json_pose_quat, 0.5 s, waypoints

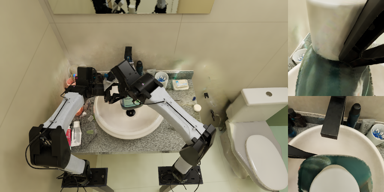R 326 -1 321, 69 11 -72, 16 -99 1, 41. L 338 38 258, 20 -93 -30, -98 -18 -8, 70. Camera -144 -37 940, 55 -2 -84, -2 -100 1
{"right": {"position": [0.326, -0.001, 0.321], "rotation": [0.028, -0.924, -0.075, -0.373], "gripper": 0.041}, "left": {"position": [0.338, 0.038, 0.258], "rotation": [0.351, 0.606, -0.533, 0.475], "gripper": 0.070}}

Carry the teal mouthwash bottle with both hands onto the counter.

{"right": {"position": [0.287, -0.088, 0.393], "rotation": [0.008, -0.938, -0.044, -0.345], "gripper": 0.030}, "left": {"position": [0.294, -0.053, 0.332], "rotation": [0.403, 0.601, -0.530, 0.442], "gripper": 0.029}}
